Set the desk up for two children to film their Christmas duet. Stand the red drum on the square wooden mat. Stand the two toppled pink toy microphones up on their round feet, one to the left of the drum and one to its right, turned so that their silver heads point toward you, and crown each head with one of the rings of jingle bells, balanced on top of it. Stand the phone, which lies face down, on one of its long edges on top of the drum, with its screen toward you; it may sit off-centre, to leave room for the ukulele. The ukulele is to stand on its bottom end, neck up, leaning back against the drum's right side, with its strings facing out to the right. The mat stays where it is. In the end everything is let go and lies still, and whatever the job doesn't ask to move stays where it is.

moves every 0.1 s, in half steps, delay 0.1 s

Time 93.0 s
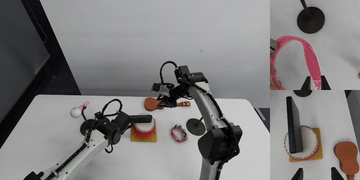C547 R530650365438578511513496599041 L459667327461583541583512555015

R527556570507514494500 L479408486506532501490
R531564583509516492500 L476394484508534498490
R527554570509514494500 L487410488507530496490
R525556572509514494500 L487414486507532494490
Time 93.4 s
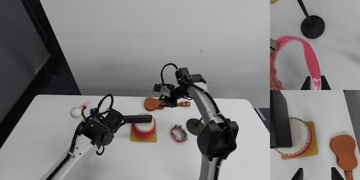C547 R534657372441580514517494598041 L455656326464581546588513545015

R523556575507514496500 L485416485505536495490
R527566584508516498500 L478402484507538493490
R525556572506514499500 L489412488508534490490
R524548577510514500500 L489416488508538490490
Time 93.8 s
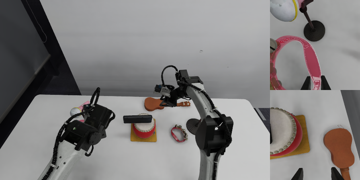C547 R537667379444581517521494598041 L449646324470581550593513535015

R521542581510512500500 L489418488506542491490
R523548591513514502500 L483404487510544490490
R520540578510512500500 L498414490514540489490
R523544573508512500500 L502416491514546491490
